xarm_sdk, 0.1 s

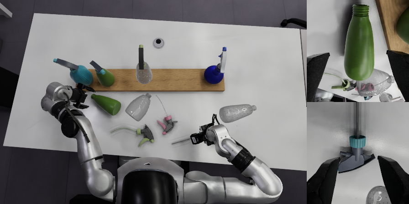R 158 -218 73, -1 4 -100, 96 30 0, 45. L 307 266 92, 5 -32 -95, 89 -41 19, 64. Camera 140 -20 859, 20 2 -98, 1 -100 -2
right.set_servo_cartesian([158.2, -218.3, 73.1, 179.9, -2.4, 107.2])
right.set_gripper_position(489)
left.set_servo_cartesian([307.1, 266.3, 91.6, 168.7, 15.1, 62.1])
left.set_gripper_position(703)

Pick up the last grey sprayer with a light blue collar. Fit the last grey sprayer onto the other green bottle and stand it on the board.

right.set_servo_cartesian([158.1, -218.4, 72.9, 179.9, -2.4, 107.2])
right.set_gripper_position(487)
left.set_servo_cartesian([309.7, 259.4, 96.0, 168.4, 15.8, 60.6])
left.set_gripper_position(709)
